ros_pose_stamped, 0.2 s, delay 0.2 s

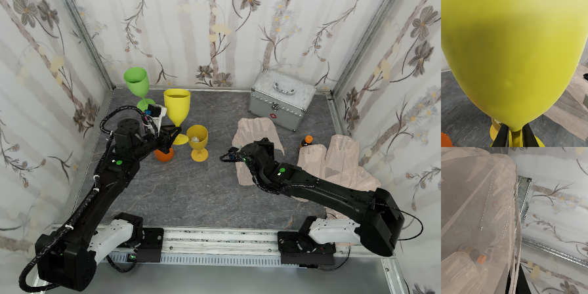R 292 -146 222, 92 -17 -35, 37 13 92, 5. L 297 157 275, 71 -64 -29, -60 -76 24, 15. Camera -190 9 951, 53 0 -85, 2 -100 1
right_pose: {position: {x: 0.2918, y: -0.1460, z: 0.2218}, orientation: {x: 0.578, y: 0.583, z: 0.320, w: 0.472}}
right_gripper: {position: 0.0052}
left_pose: {position: {x: 0.2975, y: 0.1567, z: 0.2747}, orientation: {x: 0.780, y: -0.193, z: 0.523, w: 0.284}}
left_gripper: {position: 0.0153}

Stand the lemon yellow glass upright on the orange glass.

right_pose: {position: {x: 0.3026, y: -0.1414, z: 0.1515}, orientation: {x: 0.577, y: 0.586, z: 0.326, w: 0.466}}
right_gripper: {position: 0.0000}
left_pose: {position: {x: 0.2593, y: 0.1990, z: 0.2794}, orientation: {x: 0.691, y: -0.206, z: 0.642, w: 0.260}}
left_gripper: {position: 0.0000}
